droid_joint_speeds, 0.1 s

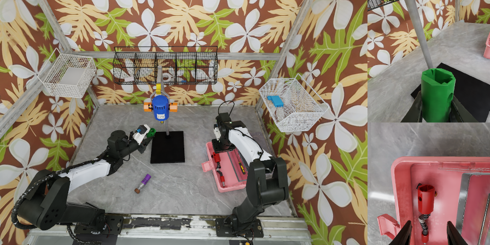R joints 11 92 73 -59 1 0, 324 -245 107, 18 2 -98, 19 -98 1, 44. L joints -21 79 34 29 19 19, 367 108 174, 74 -62 -27, -68 -70 -23, 32. Camera -127 -66 871, 64 1 -77, 2 -100 0

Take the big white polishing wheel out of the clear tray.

[0.00, 0.05, 0.17, -0.12, 0.00, 0.00, 0.52, -0.35, 0.24, -0.13, 0.98, -0.23, -0.47, 0.79]
